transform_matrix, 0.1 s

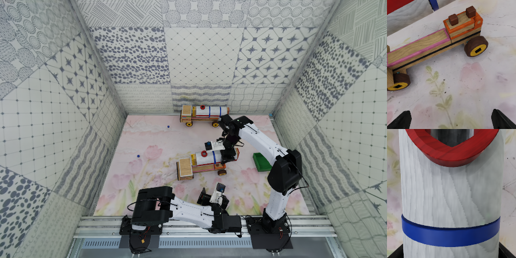R 298 -91 158, -12 27 -96, 99 12 -9, 76. L 129 -39 92, 84 -8 -53, -22 -95 -21, 86. Camera -112 59 894, 63 -1 -78, -1 -100 0
right matrix: -0.092 0.989 -0.115 0.298 0.956 0.120 0.268 -0.091 0.279 -0.086 -0.957 0.158; gripper: 0.076
left matrix: 0.488 -0.222 0.844 0.129 -0.298 -0.952 -0.078 -0.039 0.820 -0.213 -0.531 0.092; gripper: 0.086

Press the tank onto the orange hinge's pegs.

right matrix: -0.114 0.992 -0.057 0.293 0.940 0.126 0.316 -0.087 0.321 -0.018 -0.947 0.168; gripper: 0.034
left gripper: 0.087
